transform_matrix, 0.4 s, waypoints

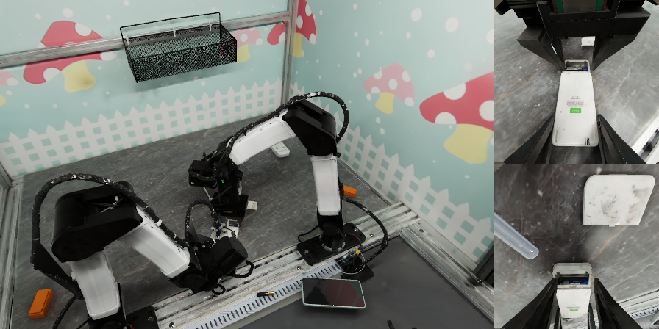R 182 -67 27, -3 -3 -100, -57 -82 4, 51. L 105 -9 16, 68 -46 -58, -57 -82 -1, 54. Camera -416 156 759, 71 -33 -63, -43 -90 -1
right matrix: 0.820 -0.571 -0.032 0.182 -0.572 -0.820 -0.026 -0.067 -0.012 0.039 -0.999 0.027; gripper: 0.051
left matrix: 0.469 -0.569 0.676 0.105 -0.335 -0.823 -0.460 -0.009 0.817 -0.010 -0.576 0.016; gripper: 0.054

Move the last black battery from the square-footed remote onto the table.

right matrix: 0.821 -0.571 -0.011 0.183 -0.571 -0.821 -0.012 -0.066 -0.002 0.017 -1.000 0.022; gripper: 0.050
left matrix: 0.470 -0.568 0.676 0.105 -0.334 -0.823 -0.460 -0.009 0.817 -0.010 -0.576 0.016; gripper: 0.013
